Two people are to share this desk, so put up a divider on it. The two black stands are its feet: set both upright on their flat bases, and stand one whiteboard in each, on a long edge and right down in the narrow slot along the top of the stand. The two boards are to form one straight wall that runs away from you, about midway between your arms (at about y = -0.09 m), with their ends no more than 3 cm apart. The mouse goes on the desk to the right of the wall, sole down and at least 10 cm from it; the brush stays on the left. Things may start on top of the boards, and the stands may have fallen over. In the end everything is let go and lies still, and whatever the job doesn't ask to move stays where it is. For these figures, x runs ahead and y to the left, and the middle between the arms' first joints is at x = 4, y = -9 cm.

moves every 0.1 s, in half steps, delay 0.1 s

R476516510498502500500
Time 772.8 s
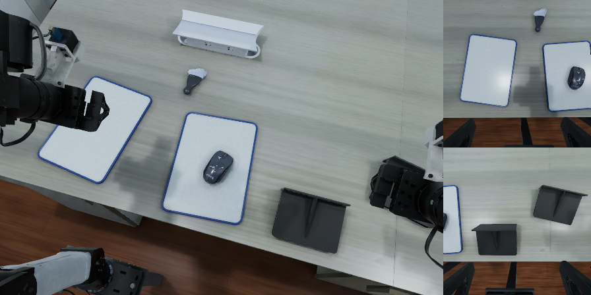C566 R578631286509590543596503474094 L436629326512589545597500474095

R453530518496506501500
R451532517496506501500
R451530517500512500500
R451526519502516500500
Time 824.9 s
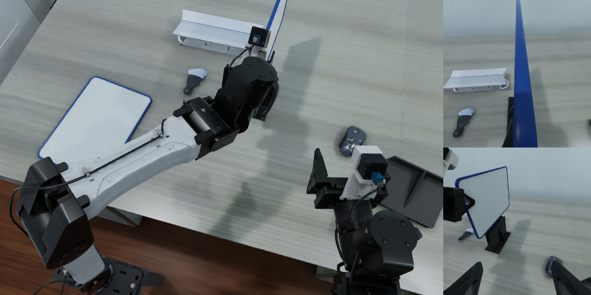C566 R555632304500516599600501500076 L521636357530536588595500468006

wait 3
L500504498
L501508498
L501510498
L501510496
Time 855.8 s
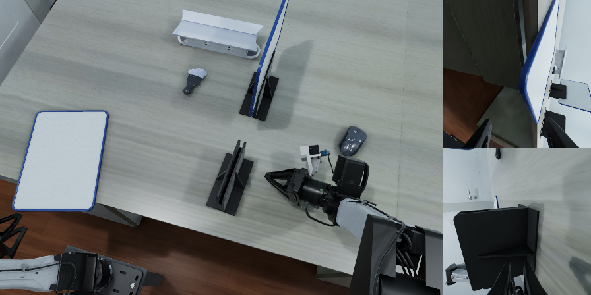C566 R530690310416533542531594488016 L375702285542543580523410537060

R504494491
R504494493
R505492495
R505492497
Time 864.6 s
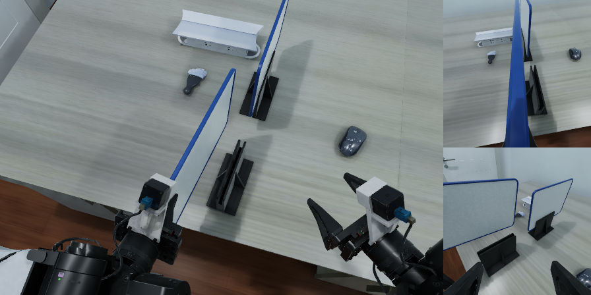C566 R545626285447525581583499555075 L481635283532548582592506460006

L515450502519496477496
L512450507519494477496
L509448512519492479496
L508448514519490477496
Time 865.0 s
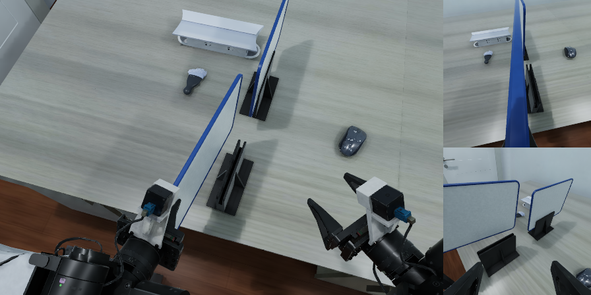C566 R545626285447525581583499555075 L482635282535548581591506458006

L506448515519490477496
L506448515519490477496
L506448515519490477496
L506452515519490479496
L503460514516490483496
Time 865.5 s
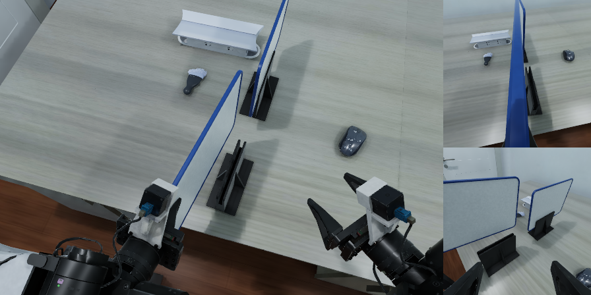C566 R545626285447525581583499555075 L483632282536544582591502459006

L501472512514492490496
L499480511511494495496
L498490507508496498496
L497496505
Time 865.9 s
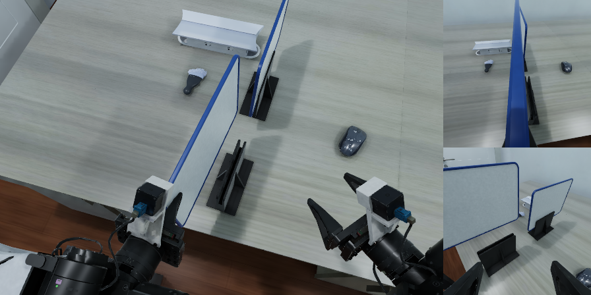C566 R545626285447525581583499555075 L483628283535538586593499462006

hold
hold
hold
L500504498
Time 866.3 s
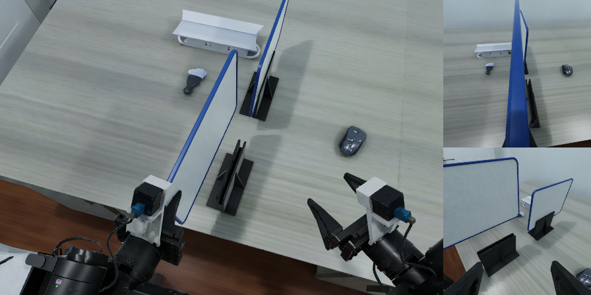C566 R545626285447525581583499555075 L483628284535537586593499463006

hold
hold
hold
hold
hold
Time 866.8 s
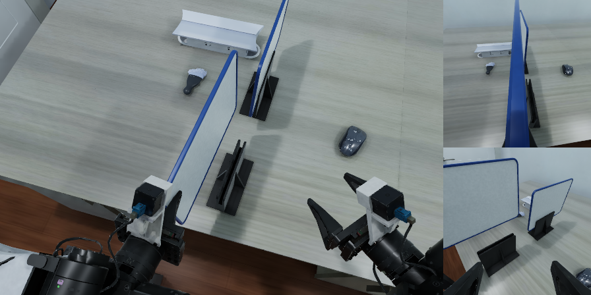C566 R545626285447525581583499555075 L483628284535537586593500463006

hold
hold
hold
hold
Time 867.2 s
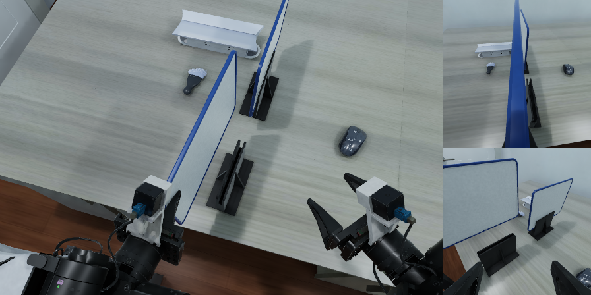C566 R545626285447525581583499555075 L483628284534537586593500463006

L520504499502498500496
L541508498
L555512498504494499496
L558508500503494495496
L542500502502494493496
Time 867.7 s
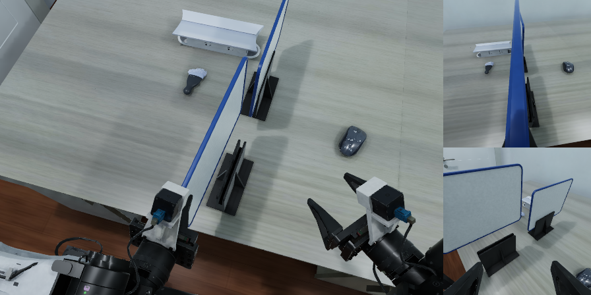C566 R545626285447525581583499555075 L490632282533537587593505463006

L530498505504494491496
L522500505504494491496
L516502506504494493496
L514504505503494495496
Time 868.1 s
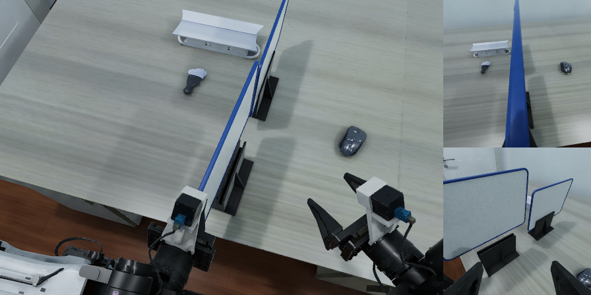C566 R545626285447525581583499555075 L494633282532537587593503464006

L510506506503496495496
L508508506503496495496
L507510504503496495496
L507516504
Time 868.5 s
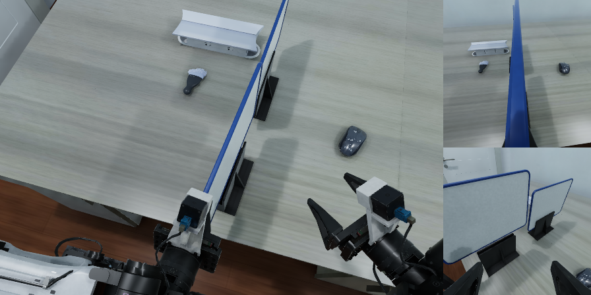C566 R545626285447525581583499555075 L496634281533537587593501464006

L507520504
L503516505
L500510506
L498506507
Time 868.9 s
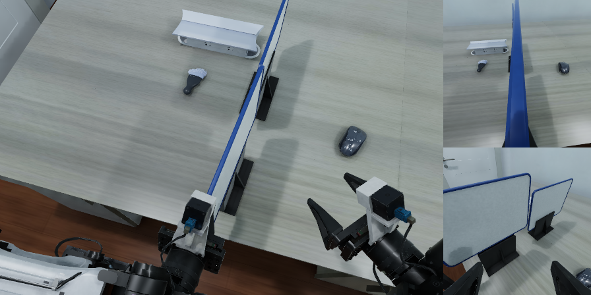C566 R545626285447525581583499555075 L497635281532537587594501465006

L498506507
L498506507
L498506507
L497504505
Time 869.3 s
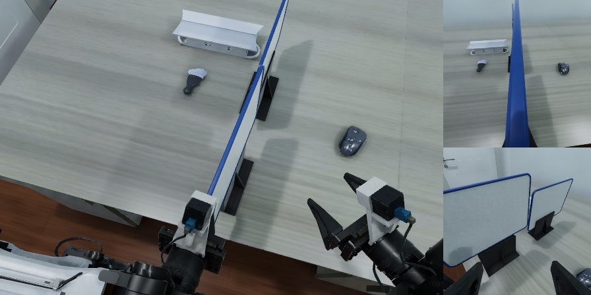C566 R545626285447525581583499555075 L497636281532536587594501465006

L497500505
L499498502
hold
hold
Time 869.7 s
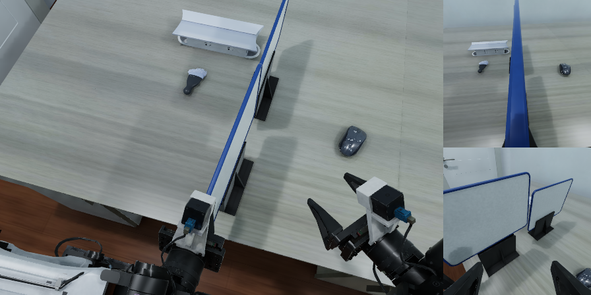C566 R545626285447525581583499555075 L497636282531535588594501466006

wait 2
L499504502
L499508502
L499510502501500504496
L499508502
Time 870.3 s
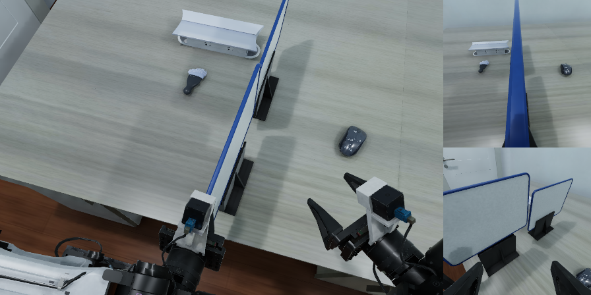C566 R545626285447525581583499555075 L497637282531535589594502467006

L500504500
hold
hold
hold
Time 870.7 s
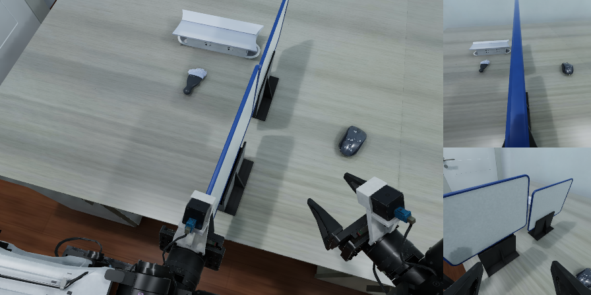C566 R545626285447525581583499555075 L497638282530535589594502467006

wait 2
L500504500
L500508500
L500512500
L500512500
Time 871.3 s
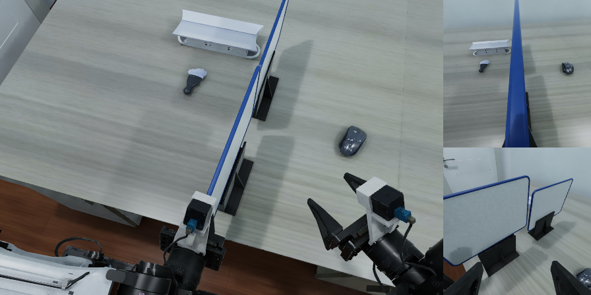C566 R545626285447525581583499555075 L497639282530535589594503467006

L500512500
L500510500
L500506500
hold
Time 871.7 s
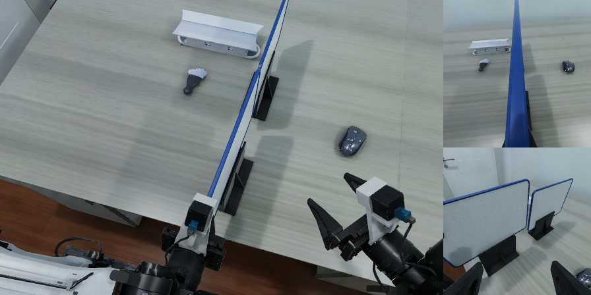C566 R545626285447525581583499555075 L497641282530535589594503466006

hold
hold
hold
L499508502
L499516504496500501496
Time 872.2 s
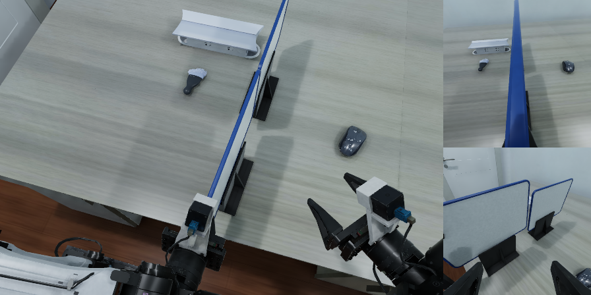C566 R545626285447525581583499555075 L497641282531535589594503466006

L500522506
L500522506494500500496
L501526504494500500496
L500526502492502500496
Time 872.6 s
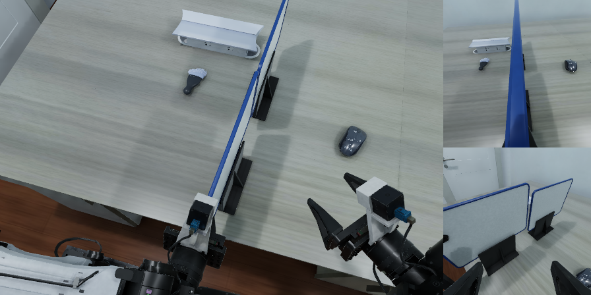C566 R545626285447525581583499555076 L497645284529535589595504468006

L502528500492502500496
L503530497492502502496
L503530497490502502496
L505532497490502502496
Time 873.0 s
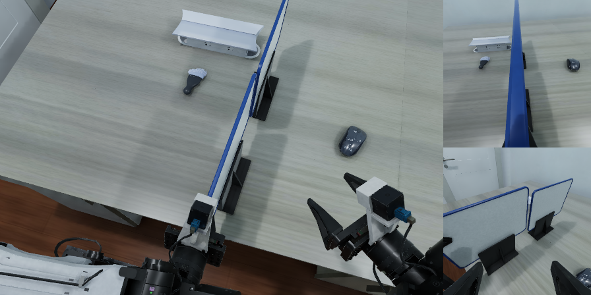C566 R545626285447525581583499555076 L497648284529535589595504468006

L505528497490504502496
L505524495490504502496
L505518495490504502496
L505512495492502502496
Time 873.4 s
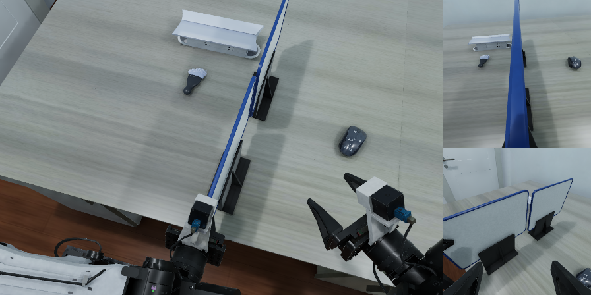C566 R545626285447525581583499555076 L497650285529535589595504468006

L505512495492502502540
L505512495492502500540
L505512495492502502540
L505512495492502502517
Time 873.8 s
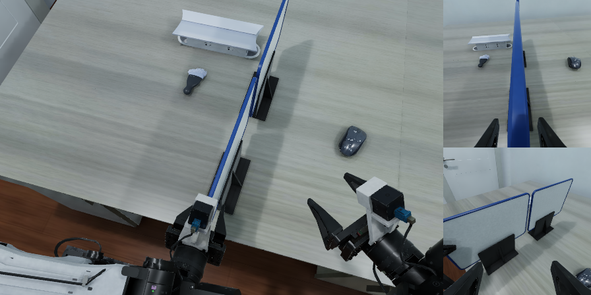C566 R545626285447525581583499555076 L497650285529535589595504468051

L498510476491514498510
L493508458490524494500
L484504438491534490500
L481500424491540488500
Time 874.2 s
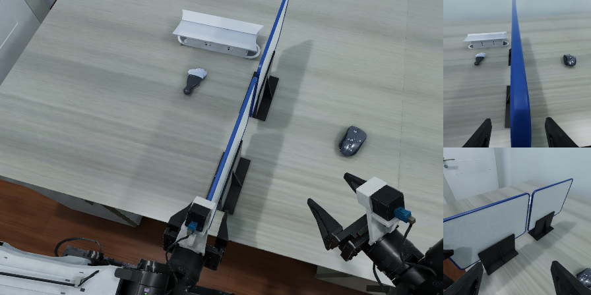C566 R545626285447525581583499555076 L496650280537537585592499460060

L474498430490540486500
L469498442490538484500
L473502466491524490500
L472498480488520486506
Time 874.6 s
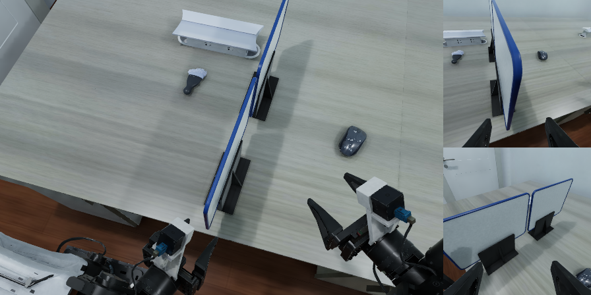C566 R545626285447525581583499555076 L491647270558535574581486443060

L474498488488516486506
L472504489488516486500
L476498488488516485500
L482502488491516490500
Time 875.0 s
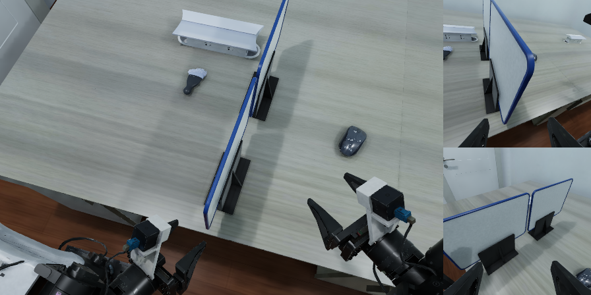C566 R545626285447525581583499555076 L486644270566532568575473440065

L486506487494514493500
L488506486495514495500
L491504488494512493505
L487504491494512493505
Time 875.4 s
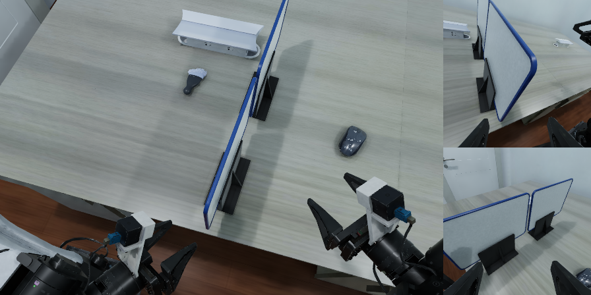C566 R545626285447525581583499555076 L484643269571530564570467437067

L487506491495510495500
L492508492498508499500
L496510493499506502500
L497510497
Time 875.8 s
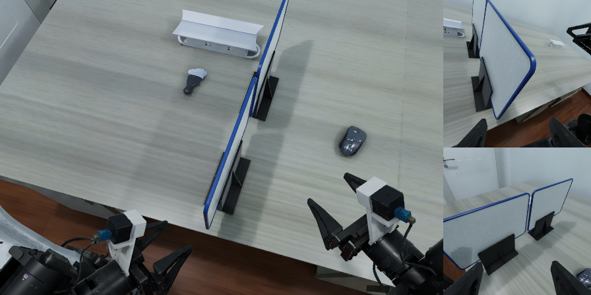C566 R545626285447525581583499555076 L483642268574529561567463436069

L499510496
L499510496
L499510496
L499508496
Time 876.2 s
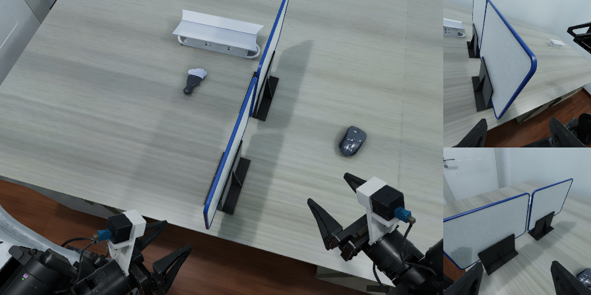C566 R545626285447525581583499555076 L482643268574529561567463436069

L501508496
L501504496
hold
hold
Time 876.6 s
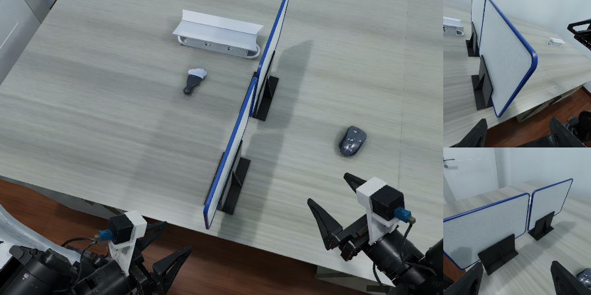C566 R545626285447525581583499555076 L482644268574530559567464435069

hold
hold
hold
hold
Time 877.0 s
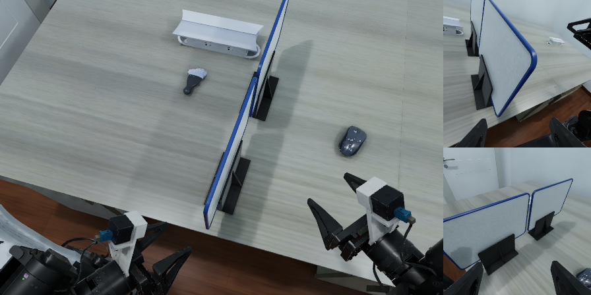C566 R545626285447525581583499555076 L482644268575530559567464435069

hold
hold
hold
hold
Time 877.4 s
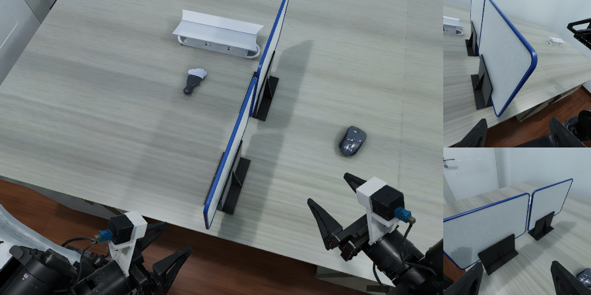C566 R545626285447525581583499555076 L482644268574530559567464435069

hold
hold
hold
hold
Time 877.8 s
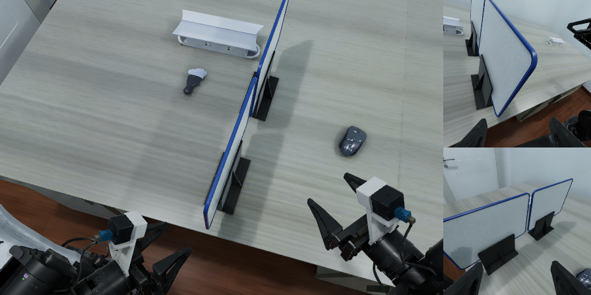C566 R545626285447525581583499555076 L482644268574530559567464435069

done
